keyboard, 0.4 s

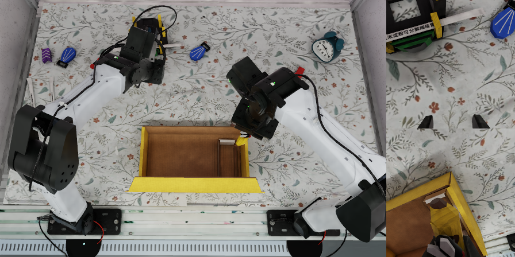R 150 722 236, -2 100 1, 89 2 -45, 24. L -110 777 443, 18 85 50, 97 -7 -24, 36. Camera 867, 1 95 31, 100 -1 0

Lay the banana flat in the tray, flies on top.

R> a28 r3 s38 q15 x5
